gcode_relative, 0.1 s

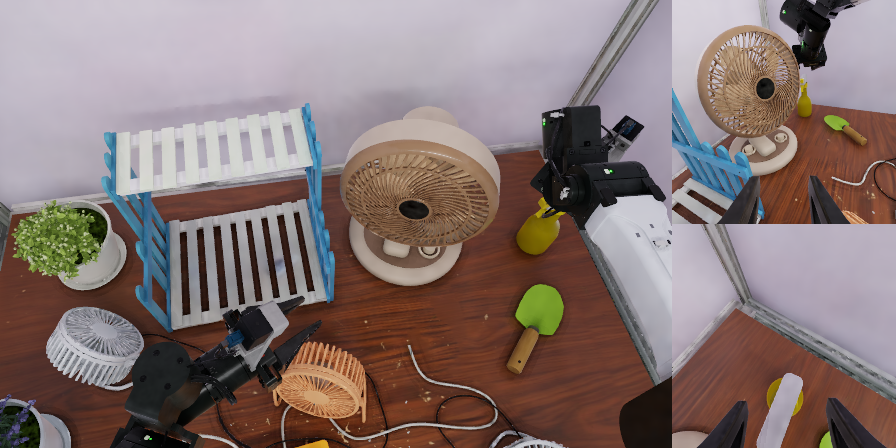R 506 -451 198, 40 -60 -69, -84 -54 -2, 57. L 366 7 224, 44 -90 -5, -90 -43 -11, 35. Camera 161 12 807, 49 -10 -86, -19 -98 1

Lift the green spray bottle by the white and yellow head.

T1 G91 G1 X0.0 Y0.0 Z0.0 A0.0 B0.0 C0.0 S55.6
T2 G91 G1 X-1.5 Y-3.0 Z-0.7 A0.0 B-0.2 C-0.2 S35.6
